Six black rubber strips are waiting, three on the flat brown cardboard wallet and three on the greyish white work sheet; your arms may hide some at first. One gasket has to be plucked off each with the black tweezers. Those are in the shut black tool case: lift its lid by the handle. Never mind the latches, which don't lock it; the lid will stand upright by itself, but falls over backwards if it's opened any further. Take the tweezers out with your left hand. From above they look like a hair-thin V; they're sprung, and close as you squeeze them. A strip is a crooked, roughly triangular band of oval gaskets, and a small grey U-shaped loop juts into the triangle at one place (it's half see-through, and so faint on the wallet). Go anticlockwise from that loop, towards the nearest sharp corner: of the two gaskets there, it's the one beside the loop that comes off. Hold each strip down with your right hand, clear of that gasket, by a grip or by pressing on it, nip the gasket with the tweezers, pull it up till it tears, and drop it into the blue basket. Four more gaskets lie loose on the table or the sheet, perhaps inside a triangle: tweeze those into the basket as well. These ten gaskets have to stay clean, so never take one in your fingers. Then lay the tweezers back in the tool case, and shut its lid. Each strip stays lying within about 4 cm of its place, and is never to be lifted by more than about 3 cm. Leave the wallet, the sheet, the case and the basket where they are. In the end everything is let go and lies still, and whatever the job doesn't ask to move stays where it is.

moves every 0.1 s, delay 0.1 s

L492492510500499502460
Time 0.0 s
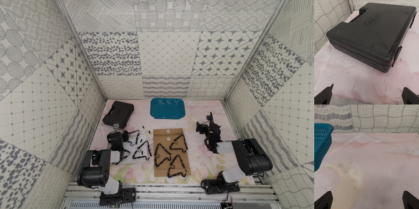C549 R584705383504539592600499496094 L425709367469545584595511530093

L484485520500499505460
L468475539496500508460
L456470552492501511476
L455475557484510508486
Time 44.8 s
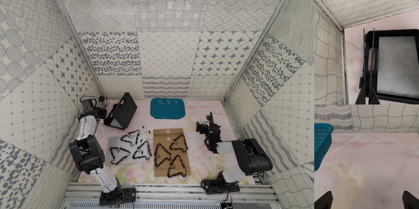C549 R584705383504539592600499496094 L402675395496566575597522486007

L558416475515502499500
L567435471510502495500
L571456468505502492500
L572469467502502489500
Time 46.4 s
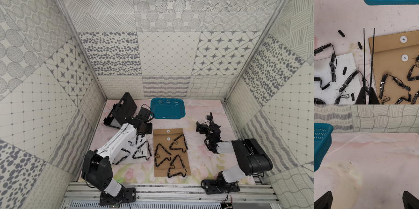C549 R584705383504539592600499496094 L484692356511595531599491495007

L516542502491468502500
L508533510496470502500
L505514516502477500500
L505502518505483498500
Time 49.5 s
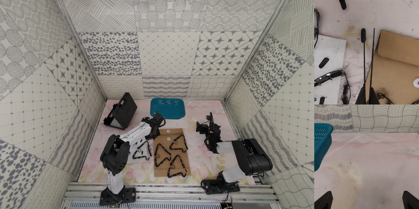C549 R584705383504539592600499496094 L487709358496598522595497531007

L496516491494500503500
L497515492495500503500
L498514493495500503500
L498513493495500503500
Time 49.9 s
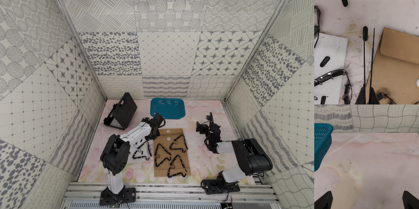C549 R584705383504539592600499496094 L487710357495598521595498531007

L498513494495500502500
L498511495496500502500
L499506496
L499502497
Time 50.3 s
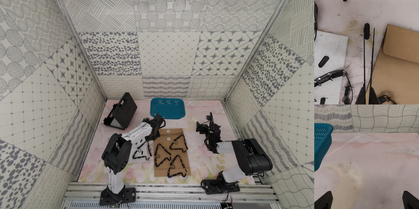C549 R584705383504539592600499496094 L487713357494598518595501531007

L500501499
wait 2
L500504499499500500500
L500508498498501501500
L500508499
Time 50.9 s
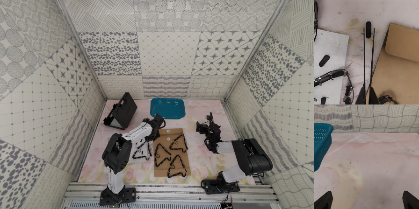C549 R584705383504539592600499496094 L486714356493598517595502531007

L500505499
hold
L501499501
L502499501
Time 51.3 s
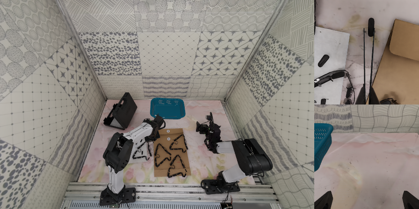C549 R584705383504539592600499496094 L486715356492599515595503531007

L502499501
L502499501
L502499501
hold
L501500500499503500500
L500501500499506501500
L500501500499505501500
L500501501500504501500
hold
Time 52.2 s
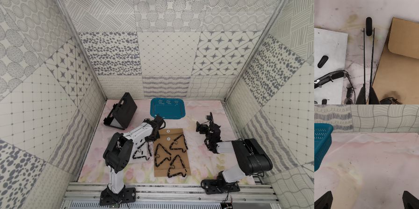C549 R584705383504539592600499496094 L486715356492599515596504527007

hold
hold
hold
L500501500499499500500
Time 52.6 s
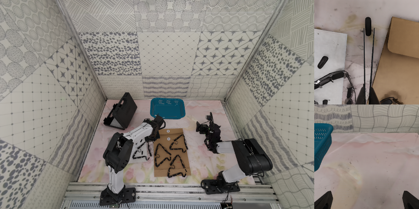C549 R584705383504539592600499496094 L486715356492599515596504526007

hold
hold
hold
L501498502
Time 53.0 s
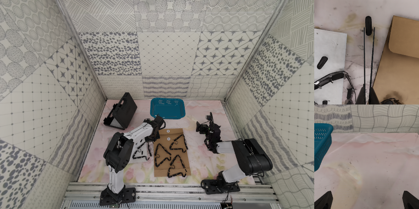C549 R584705383504539592600499496094 L486716355491599514596505526007

L501498502
L501498502
L501498502
L500499502
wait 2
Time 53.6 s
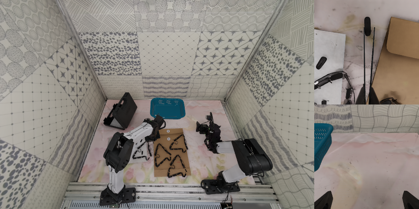C549 R584705383504539592600499496094 L487716356492599515596504526007

hold
L500497500501497499500
L501494501502494498500
L500495501502495499500
L500495501502497499500
L500495501
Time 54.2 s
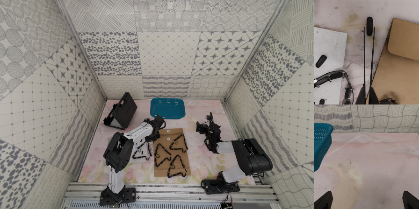C549 R584705383504539592600499496094 L487716356492599515595503531007

L500495501
L499495501
L499495501
L499495501
L500495501
L499495501
L499495501
L499496501
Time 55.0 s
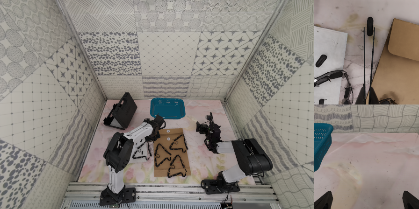C549 R584705383504539592600499496094 L487715356493599515595502531007

L499497501
hold
hold
hold
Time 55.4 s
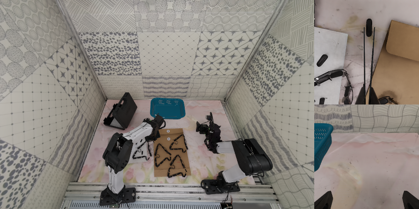C549 R584705383504539592600499496094 L487714356493598516595502531007

L499504499499501501500
L499508498498502502500
L499508498498502502500
L499507498498502502500
L498507498498502502500
L498507498498502502500
L499507499498501502500
L499507498498501502500
L499507499
L499507499
L499507499
L499505499
L500502500
hold
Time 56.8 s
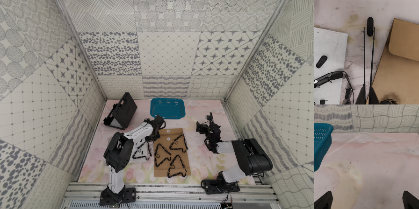C549 R584705383504539592600499496094 L486716356492599515595504530007

hold
L500502500500502500500
L500503500499503501500
L500503499499503501500
L500502499
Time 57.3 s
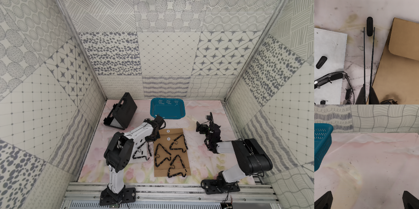C549 R584705383504539592600499496094 L486717356491599514596505528007

hold
hold
hold
L500500500
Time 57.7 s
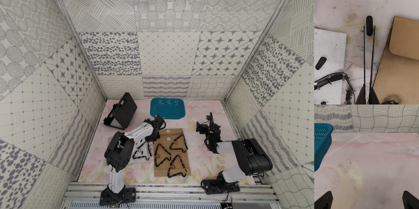C549 R584705383504539592600499496094 L486717356491599514596505527007

L500501500
L500501500500500500495
L500501500500500500495
hold
hold
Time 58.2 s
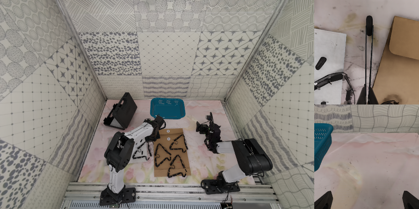C549 R584705383504539592600499496094 L486717356491599514596505527004

L501492501502500498500
L502482503505500497507
L502480503505500496500
L502478504506499496500
L502479503505499496500
L502483503505499497500
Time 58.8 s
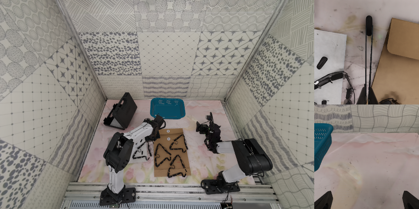C549 R584705383504539592600499496094 L487715356492598516596503527004

L501486502504500497500
L501486502504500497500
L501487502503500497500
L501487501503499498500
L501489501502500498500
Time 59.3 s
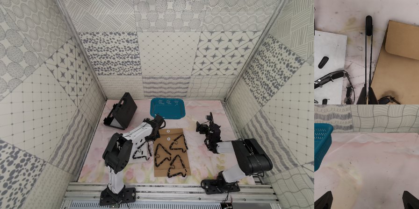C549 R584705383504539592600499496094 L487713356493598517596502527004

L501494500
L500498500
hold
hold
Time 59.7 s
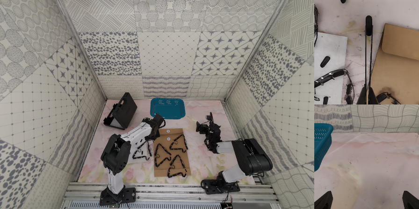C549 R584705383504539592600499496094 L487711357494598519596500527004

hold
L503491505506499500500
L504482511511499500500
L510481521519497502500
L516484529525496504500
L530489532528494499500
L539491533530492493500
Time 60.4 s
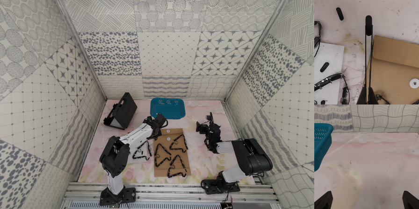C549 R584705383504539592600499496094 L492705361493593537596497526004

L546487528526493481500
L551482524522494472500
L552481519514498466500
L554478515510502462500
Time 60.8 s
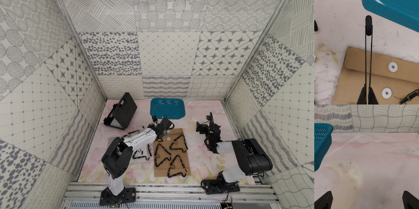C549 R584705383504539592600499496094 L503704365506584554593475528004

L555480511505506460500
L553485507501509460500
L549485506499511460500
L544483507498512460500
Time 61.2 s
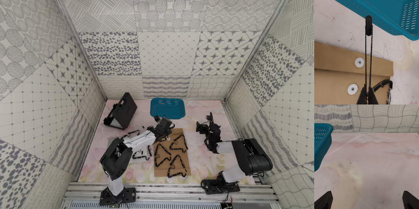C549 R584705383504539592600499496094 L516702366537577553581445523004

L538478509499513460500
L535475510500514460500
L528475513501515460500
L523476515502516461500
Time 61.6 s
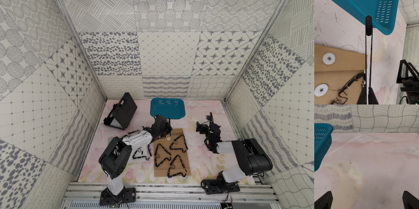C549 R584705383504539592600499496094 L522697369566560546559421518004

L508481525505515461500
L496484532508513461500
L481490541512506465500
L472494546515500468500
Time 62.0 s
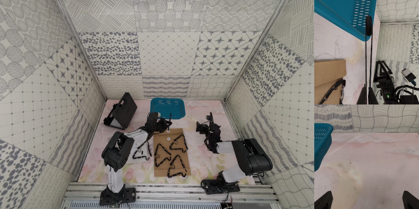C549 R584705383504539592600499496094 L518698380584534543530406515004

L474495539515497475500
L478495531514495481500
L487492520512497486500
L492492514511497489500
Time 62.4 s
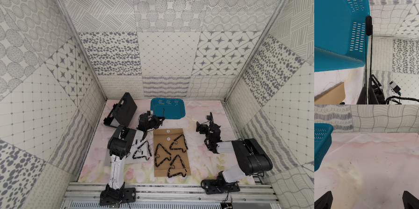C549 R584705383504539592600499497094 L508702392583516553512401510004

L497493508509499492500
L500494505507500495500
L500494504506501496500
L500496504505501497500
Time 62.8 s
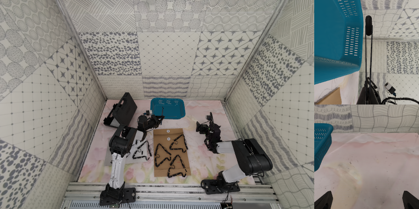C549 R584705383504539592600499497094 L508701393584510554508401507004

L500497504505501497500
L500498504504501497500
L500499503504501498500
L500498501503501499500
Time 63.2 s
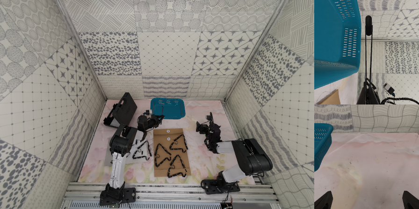C549 R584705383504539592600499497094 L508701394583508555506400505004

L501497499
L501497499
hold
hold
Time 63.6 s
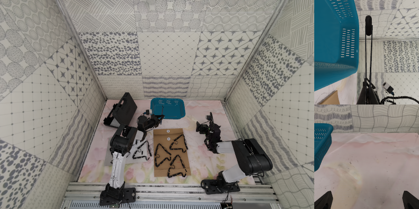C549 R584705383504539592600499497094 L508700394584506554505400502004

hold
hold
L500501500499500500514
L500501500499500500505
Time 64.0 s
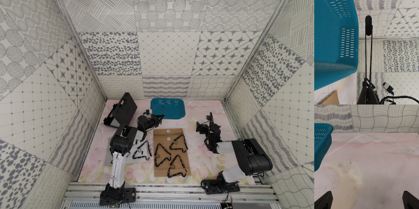C549 R584705383504539592600499497094 L508700394584506554505400502009

hold
hold
hold
hold
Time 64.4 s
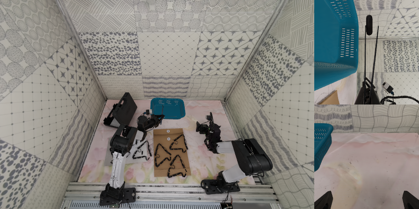C549 R584705383504539592600499497094 L508700394584506554505400502008

hold
hold
hold
hold
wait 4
